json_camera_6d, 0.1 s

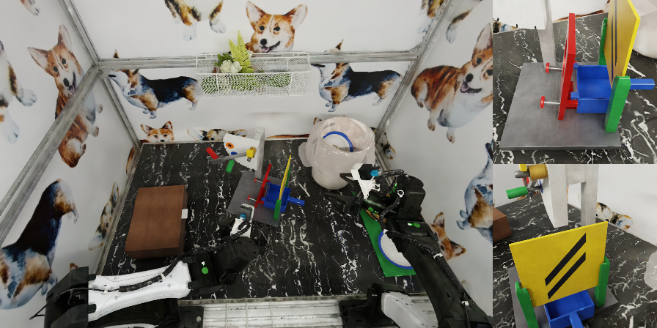R 270 66 762, -74 -35 58, 65 -59 47, 91. L 7 175 751, 31 -45 84, 94 25 -21, 91. Camera 894, -1 -63 -77
{"right": {"position": [0.270, 0.066, 0.762], "rotation": [-0.171, -0.727, -0.665, 0.654, -0.588, 0.475], "gripper": 0.091}, "left": {"position": [0.007, 0.175, 0.751], "rotation": [0.112, -0.857, -0.503, 0.945, 0.249, -0.214], "gripper": 0.091}}

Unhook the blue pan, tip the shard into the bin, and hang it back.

{"done": true}
